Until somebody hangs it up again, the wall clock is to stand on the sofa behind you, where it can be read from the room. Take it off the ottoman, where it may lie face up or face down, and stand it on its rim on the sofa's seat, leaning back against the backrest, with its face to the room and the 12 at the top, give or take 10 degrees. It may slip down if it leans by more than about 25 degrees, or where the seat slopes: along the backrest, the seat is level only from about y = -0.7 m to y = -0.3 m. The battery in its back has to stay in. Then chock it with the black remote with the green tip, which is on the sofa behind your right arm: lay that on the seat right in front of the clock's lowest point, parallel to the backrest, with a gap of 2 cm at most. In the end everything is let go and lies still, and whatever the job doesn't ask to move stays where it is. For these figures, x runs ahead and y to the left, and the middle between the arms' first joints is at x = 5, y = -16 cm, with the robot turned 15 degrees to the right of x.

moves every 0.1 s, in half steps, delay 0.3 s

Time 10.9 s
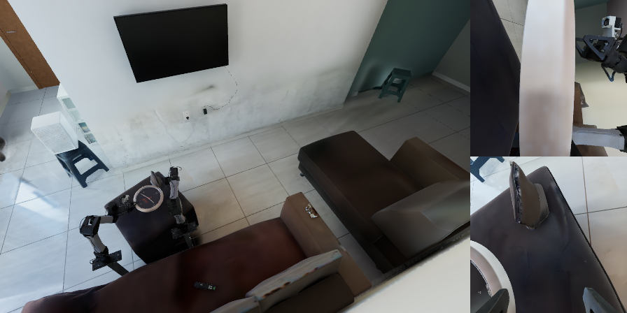C548 R351902542448572546585540534066 L290916498585509552518402488025

R400472547523496570500 L408388595552454485490
R398460523523492570500 L417396576549460485490
R395452505521486568500 L426404560545464487490
R397444479520482570500 L442418542539470487490
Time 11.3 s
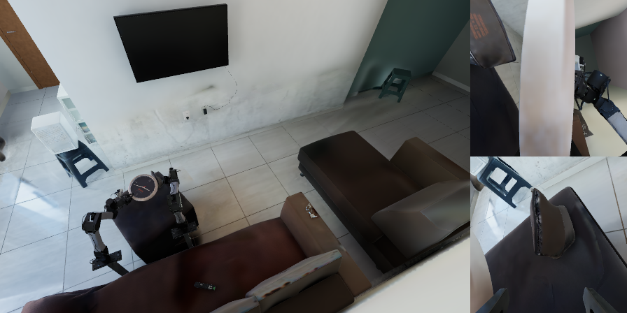C548 R338909551432552551572562533066 L279908515572496569518405476025

R402438462519478569500 L453426530534476490490
R411432440516474569500 L466436523529482492490
R419424426514472567500 L473442518525486493490
R433420417513470563500 L475448515524486495490
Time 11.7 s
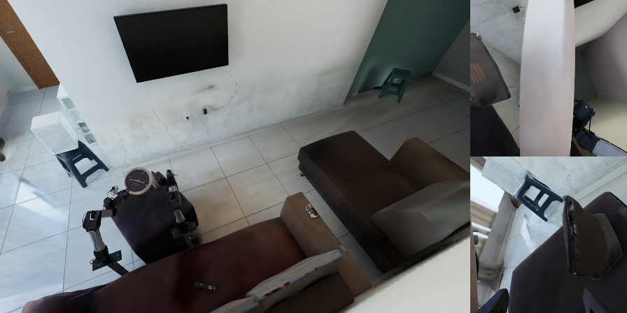C548 R324911550418529550550578537066 L270901522562485577518407467025

R445422412511470559500 L477452514521488495490
R458424416512472552500 L479456514520488496490
R465426417513472545500 L485462513518490495490
R480438433511478535500 L489464509517492496490
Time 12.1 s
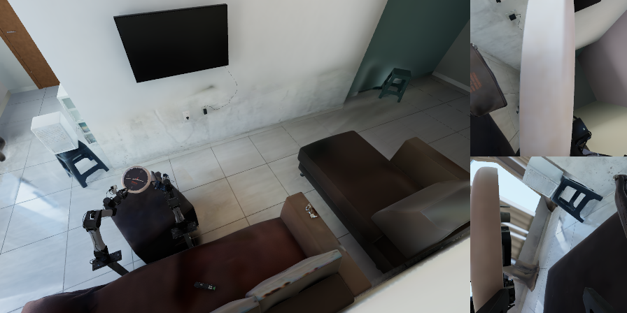C548 R311907540409503541521589540065 L268898523560481578517408464025

R491452451510484528500 L490472505514494497490
R496468469508488518500 L494478500510496498490
R496480478506490511500 L497488500506498500490
R496488483505492507500 L500496500
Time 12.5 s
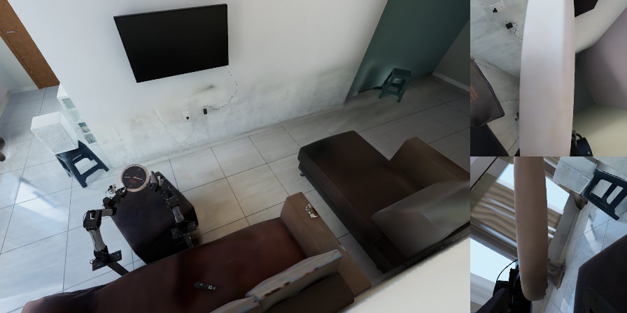C548 R307900531406487532502590543065 L267896525557477579518410461025

R497492486504494504500
R495496487504494504500
R495496487504494504500 L500504500
R497498489
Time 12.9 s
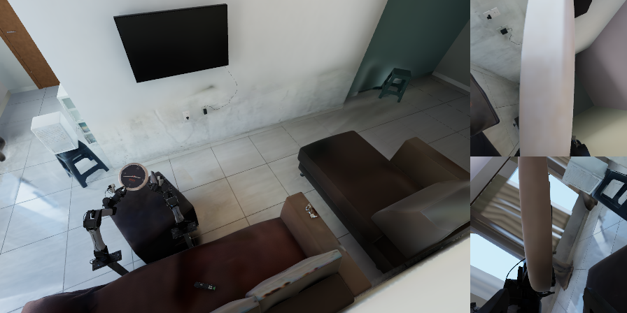C548 R307897529406482530497589545065 L266893525556473579518411457025

R497498492
R498498496 L501504501
hold
hold
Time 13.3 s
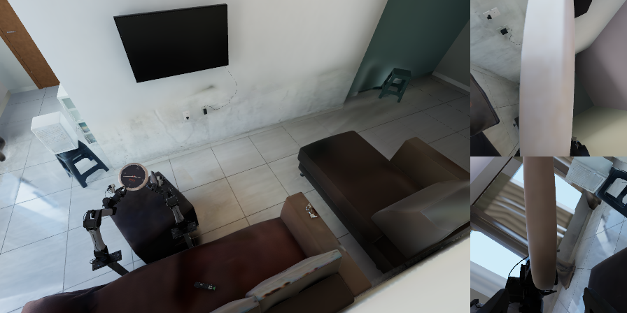C548 R307897528406480528495589546065 L266893525556473579518411457025

hold
hold
hold
hold
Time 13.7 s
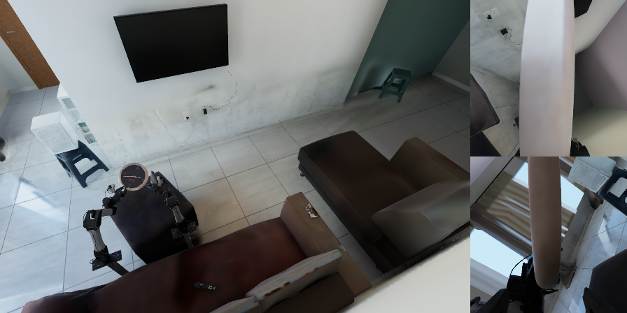C548 R306896527406479527494588546065 L266893525556473579518411457025

hold
hold
hold
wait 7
R483496504501502499500
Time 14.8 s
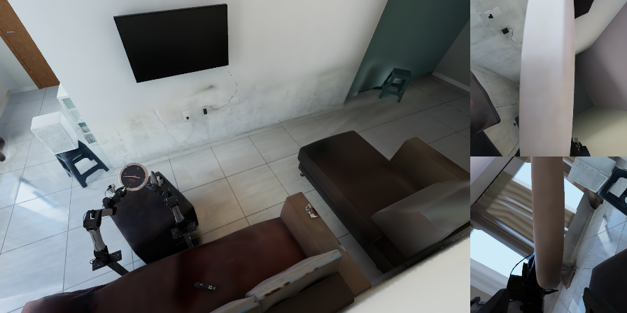C548 R306897527406479527494588546065 L266894525556474579518411458025

R468490506503500500500
R469490507
R468484520504504501500
R471478525507508501500
R470478527507508501500
R478480524506508503500
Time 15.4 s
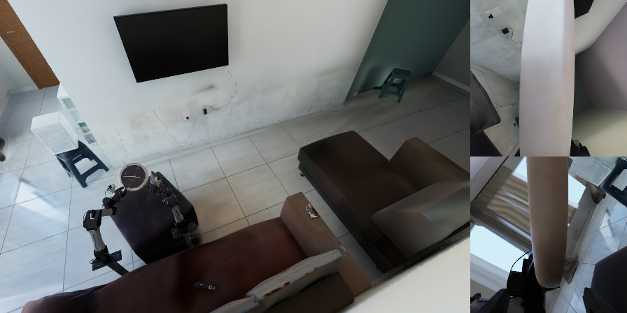C548 R302897525405480523493589545065 L266894525556474579518411458025

R483484525504510501500
R486486525503510500500
R483482525504510501500
R483480525504508501500
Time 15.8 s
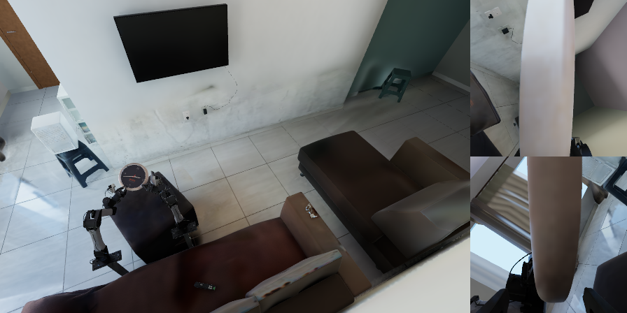C548 R298896526405480523492588546065 L266894525556474579518411458025

R480482525504508501500
R483484525503508500500
R488484522504508501500
R495486520504510501500
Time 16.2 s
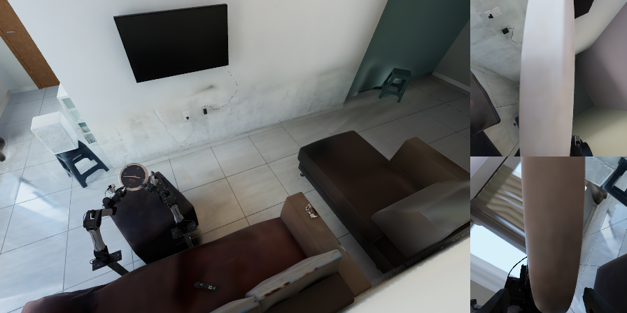C548 R296896527405480523493588546065 L266894525556474579518411458025

R497486519504510501500
R497486519503508503500
R498484517504508501460
R499486516504506501460
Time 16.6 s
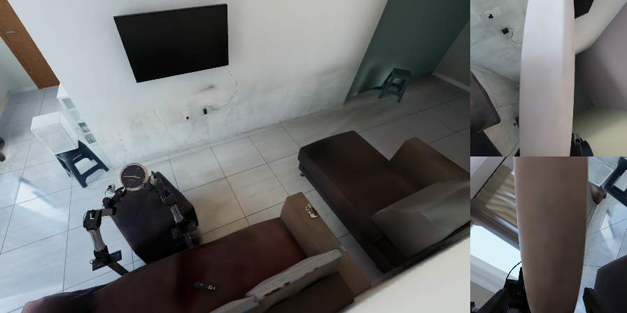C548 R294896528405480524493589546065 L266894525556474579518411458025

R499490510501504501460
R500494506501502501474
R502494504501502501475
R502494504501502501476
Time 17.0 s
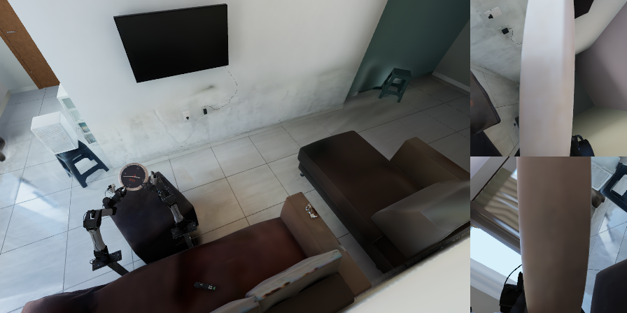C548 R294895529405480526494588547026 L266893525556474579518411458025

R502496504501502501476
R500496503
R502496504
R500496503
R500496503
R501496501
R503496503
R503496503
R503496503
R501496501
R501496501
R501496501
R501496501
R501496501
R501496501
R501496501
hold
hold
hold
R501496501
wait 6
L501502499500500500526
L501502499500500500526
L499502499500500500522
R497494489503494500490 L499510501
R498496487503494500490 L499510501
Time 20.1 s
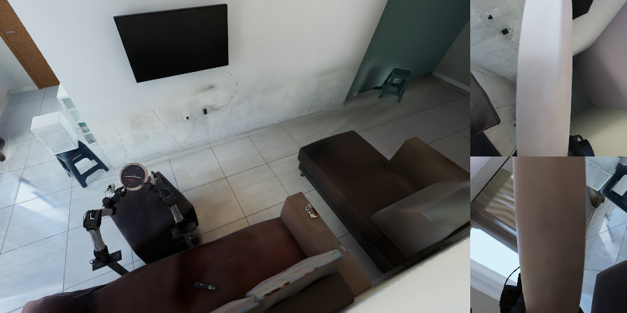C548 R294894530406480527495588547025 L266893525555473579518412457039

R498496490503494500490 L501510501
R498496490503494500490 L491518486494500497500
R498496490503494500490 L482528470494500497500
R498496490501494501490 L458522448496500499500
R498496490501494501490 L433498436501500501500
R498494490501494501490 L407454436507498507500
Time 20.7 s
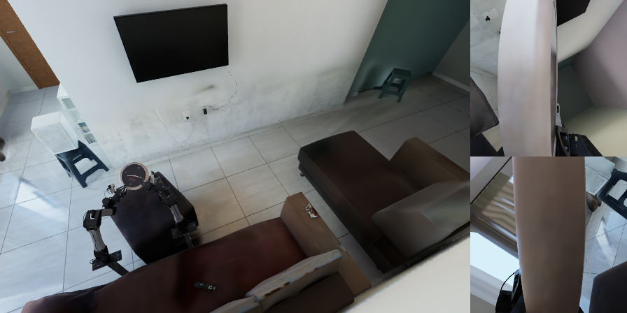C548 R294895531406480529496588547025 L266894524555473579518412456050

R498496490 L394418438512498511500
R500494492 L391412441505500513500
R500494494 L390434443491502510500
R501494496 L390464448470502503500
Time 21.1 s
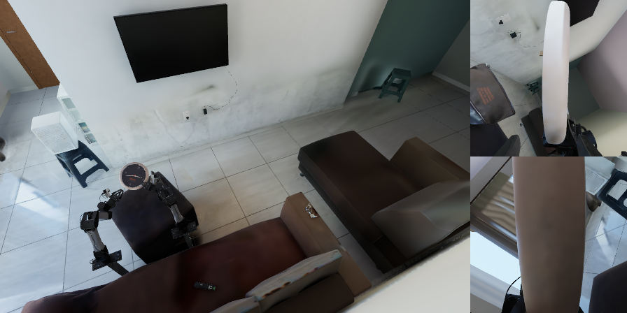C548 R294895531406480529496588547025 L253897517553475581522412459050

R501494499 L389480450455502496500
R501494499 L394482447446504485500
R501494499 L400476438444504478500
R501494499 L415478430442504469500
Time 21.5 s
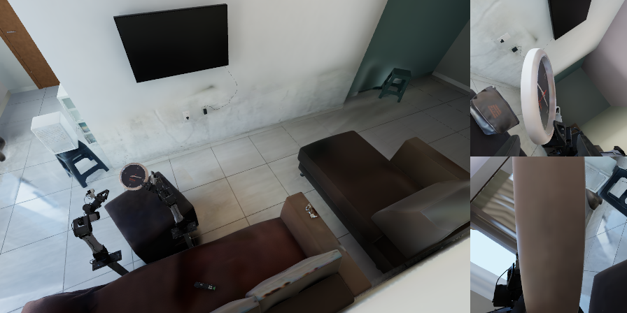C548 R294895530406480527495588547025 L232884507550477583533416457050

R503496500 L429482424440504462500
R503496500 L451482423443506456500
L467480424450506454500
L486482430458506457500
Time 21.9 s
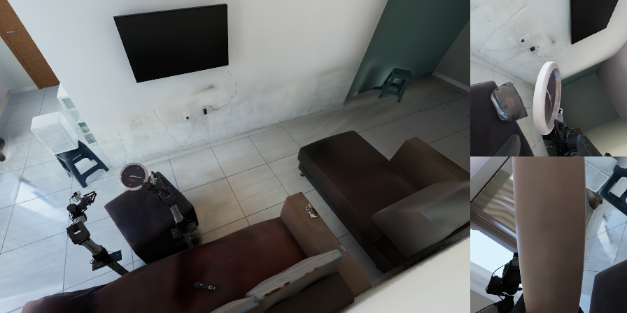C548 R294895530406480527495588547025 L213878497546492589531408476050

L496484439464506459500
L505486453472506466500
L508484461479506473500
L512488473485506481500
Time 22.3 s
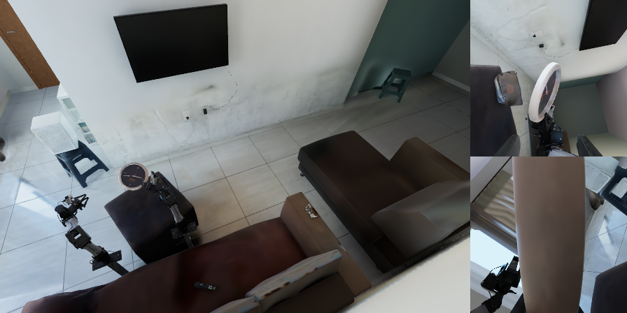C548 R294894530406479527494588547025 L205874486544502590516401494050

L512488481489504485500
L512486487492504490500
L511484488494504492500
L511482488495504493500
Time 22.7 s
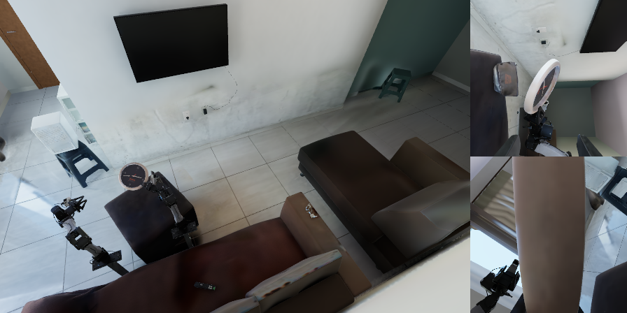C548 R294894530406479527494588547025 L204874482545505589505400502050

L511482488497504494500
L509484490497502494500
L507492493
L503500497
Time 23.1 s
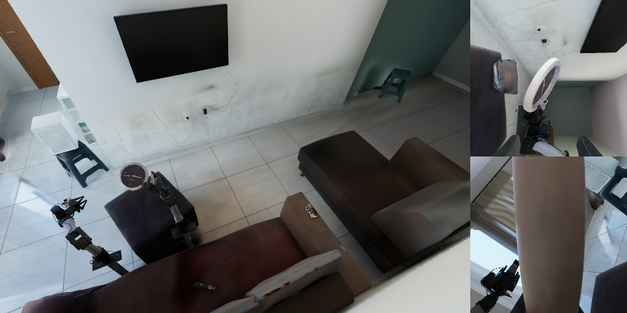C548 R294894530406479527494588547025 L205873481546505589504400503050

L500504500
L499504501
hold
hold
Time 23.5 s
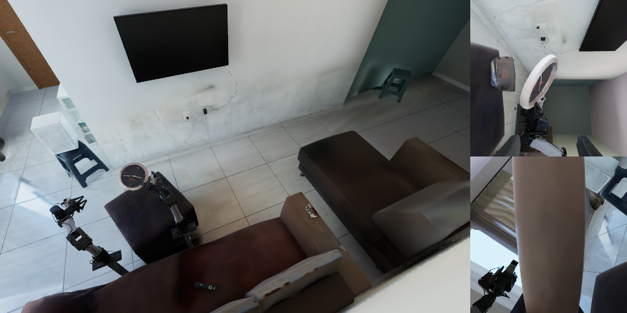C548 R294894530406479527494588547025 L206872480547505588503400504050

hold
R502488480506494500490
R505476459511490499490
R509456422524480500490
R512436389534472501490
R509424359544464502490
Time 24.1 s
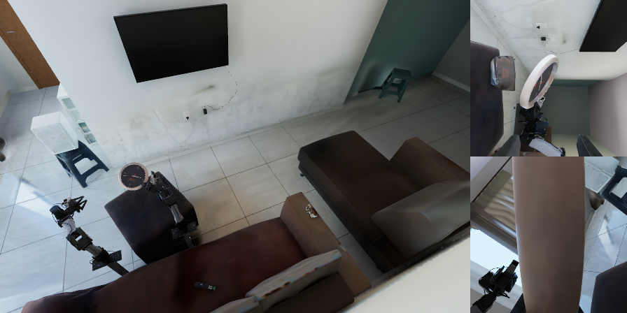C548 R294894529406479526494588547025 L206872480547505588502400505050

R507426341550460502490
R508442337550458499490
R510458338547458499490
R511474345542460498490
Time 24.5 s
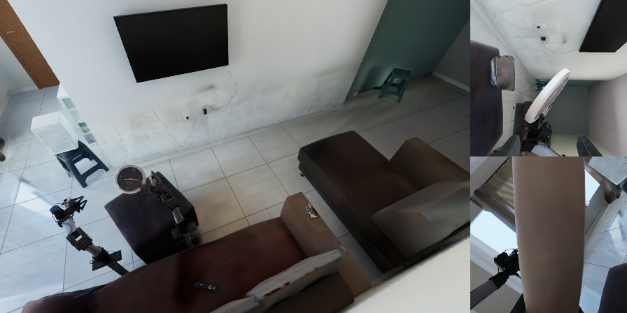C548 R296884514404475511485580558025 L206872480547505588502400505050

R512486351538460497490
R515496354535460494490
R515502356532460494490
R518510359529460494490
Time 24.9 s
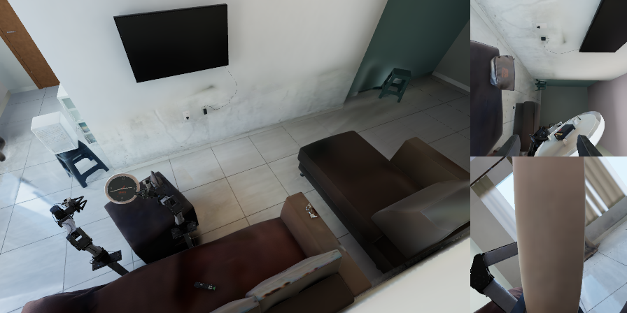C548 R299872487407470480466560573025 L206872480547505588501400505050

R521516362527460495490
R521524365524460495490
R522530366521460492490
R522536363518458489490
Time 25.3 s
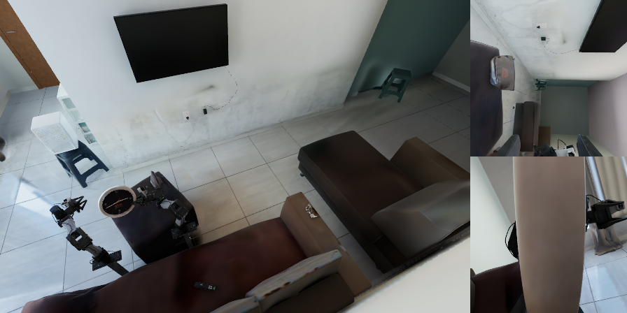C548 R304866462417473451444539573025 L206872480547505588501400505050

R521542362515458487490
R519540363512456478490
R518534365510458474490
R528520371511458470490
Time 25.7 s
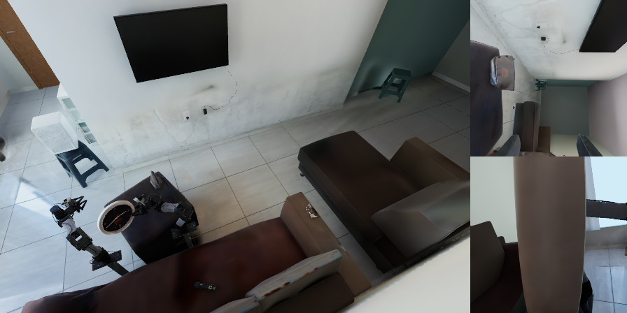C548 R311864436436478427424521561025 L206872480547505588501400505050

R540502374513458474490
R558492380515458481490
R571490384515456484490
R583492394514458488490
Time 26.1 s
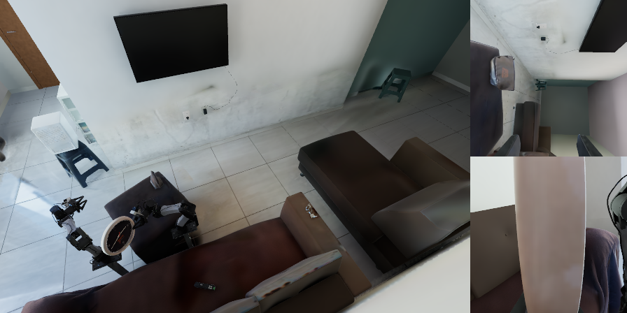C548 R319866412460486409409521537025 L206872480547505588502400505050

R589488403513458495490
R597488412510458501490
R600486418506458505490
R604492425504456504490
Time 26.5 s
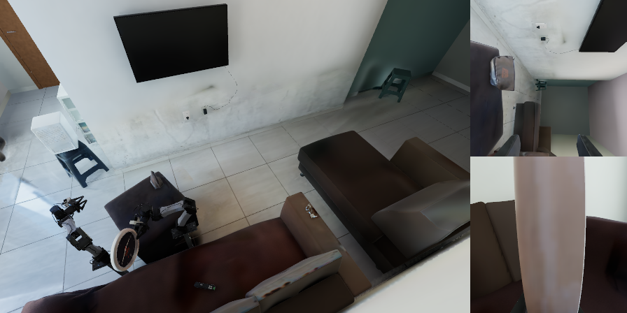C548 R334862392488491401402518510025 L206872480547505588502400505050

R607498427506456503490
R607506433507454498490
R607514433510452495490
R606526437512452492490
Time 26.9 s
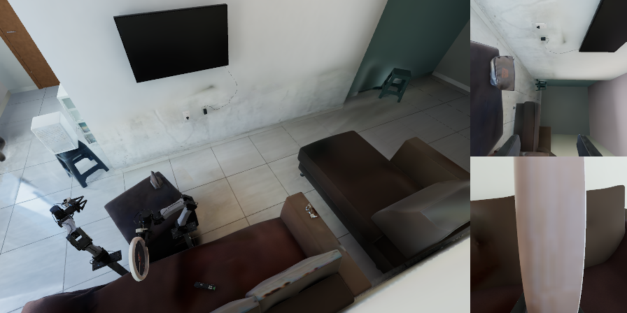C548 R357858377521492403403509478025 L206872480547505588502400505050

R609532440515450492490
R614536450517450494490
R618536456517448494490
R621540462520448493490
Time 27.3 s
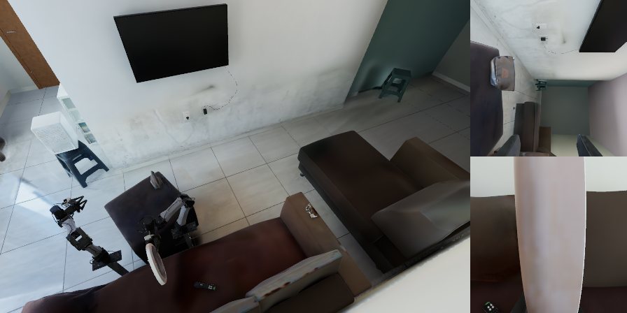C548 R378860368548493413413508451025 L206872480547505588502400505050

R625546468522446493490
R626550475522446496490
R628554482522446496490
R630560489525446496490
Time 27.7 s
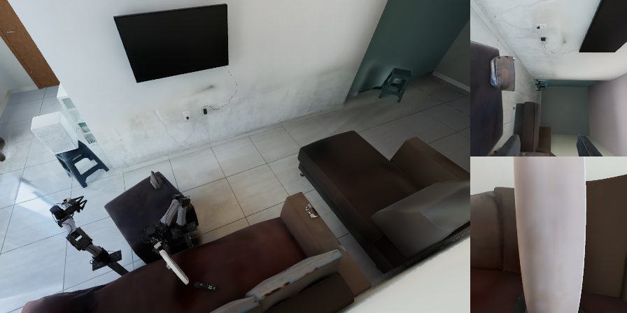C548 R396864363569496428428510431025 L206872480547505588502400505050

R630566491527446497490
R630572494525446499490
R632574498523444502490
R630580491520444502490
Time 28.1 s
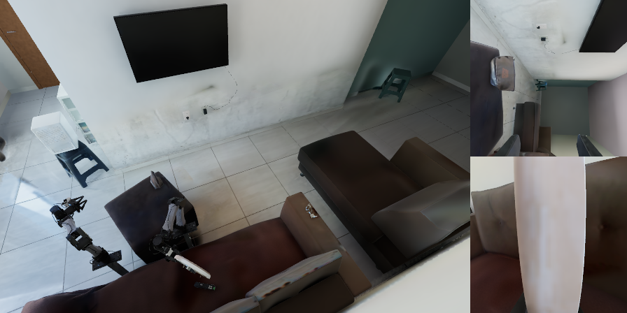C548 R421873361589500454455518413025 L206872480547505588502400505050

R629584483517444505490
R620582452511448502490
R611578428506454503490
R597584412504460501490
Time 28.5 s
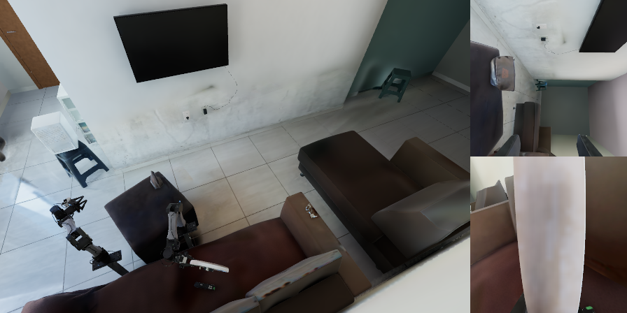C548 R440883360597503477477524406025 L206872480547505588502400505050

R589588408504464501490
R576598423507468501490
R568606438510470501490
R552604461514474502490
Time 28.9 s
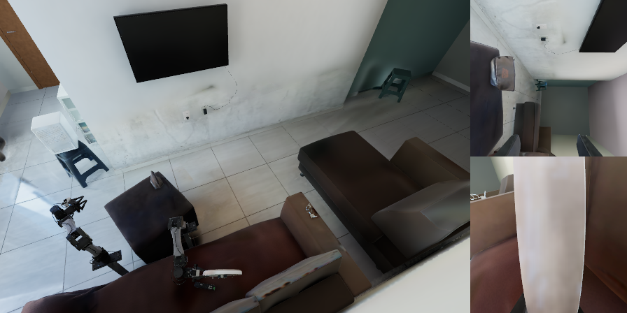C548 R458894346600504497497520402025 L206872480547505588502400505050

R543598474516476501490
R529580492518478501490
R521566500518480501490
R515548511518484501490
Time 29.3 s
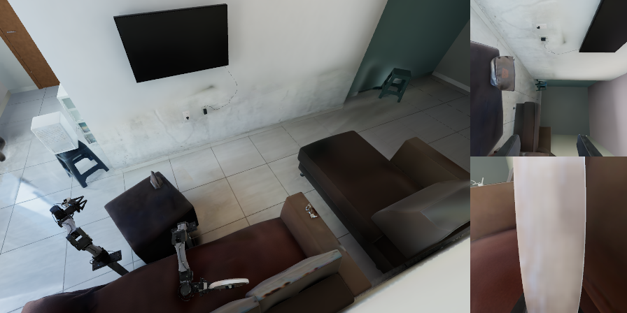C548 R468906332600504506505514401025 L206872480547505588502400505050

R509536517520486502490
R508532518521486503490
R508532518521486503490
R508534518523486502490
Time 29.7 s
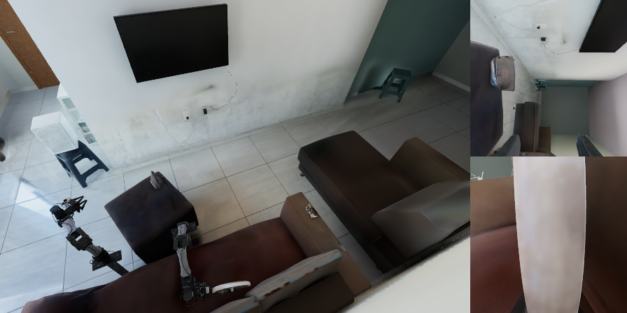C548 R471912329600504509508513401025 L206872480547505588502400505050

R508540521524486503490
R507542520526488505490
R503532514521492503490
R499514510516496504490
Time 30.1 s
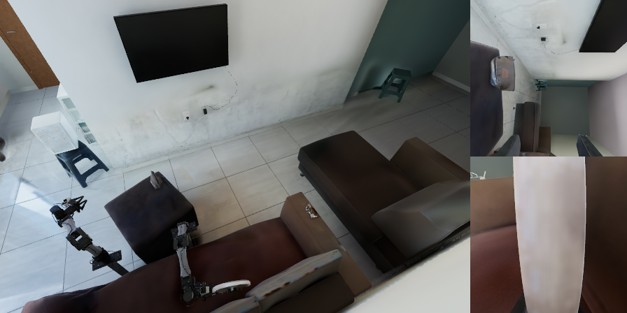C548 R471911330599504511511511401025 L206872480547505588502400505050

R497500506510498501490
R497498503507500501490
R497496500
R497496500
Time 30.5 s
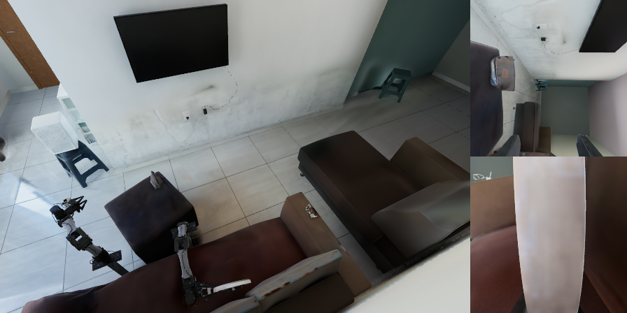C548 R472916332599504515514520403025 L206872480547505588502400505050

R497496500
R497496500
R497496500
R497496500
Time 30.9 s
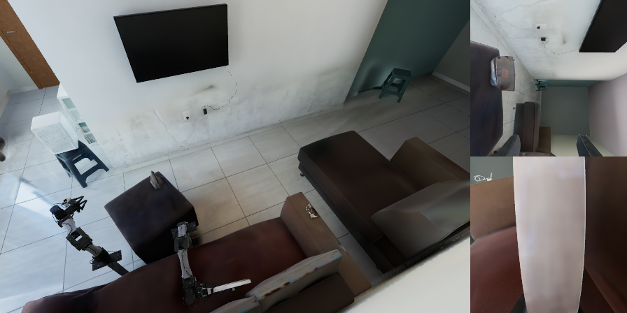C548 R472917332599504516514521403025 L206872480547505588502400505050

hold
hold
hold
hold
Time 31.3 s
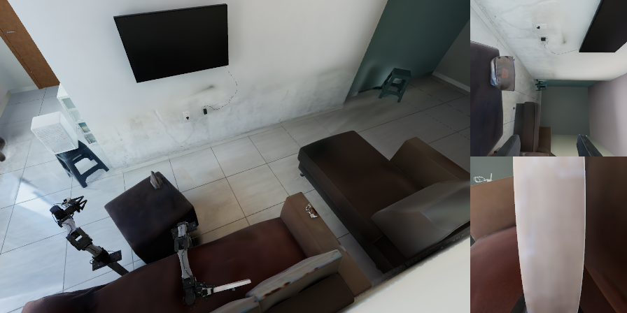C548 R472917332599504516514522404025 L206872480547505588502400505050

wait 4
R501494501
R501494501
R500494500
R499492499
